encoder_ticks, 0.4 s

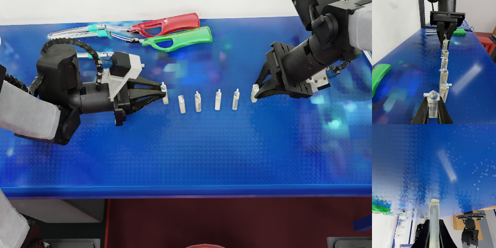R joints 19 107 69 -43 -36 102, 307 -97 53, -8 60 -80, -98 -17 -3, 14. L joints -11 108 30 49 65 24, 305 95 68, 19 -96 -21, -98 -20 3, 13. Camera -32 15 702, 39 4 -92, 0 -100 -5
2267,3271,2835,1559,1637,3205,14,1922,3279,2393,2607,2783,2327,13

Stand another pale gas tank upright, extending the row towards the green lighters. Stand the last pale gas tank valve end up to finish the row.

2265,3286,2833,1548,1617,3200,0,1922,3276,2377,2635,2801,2323,0
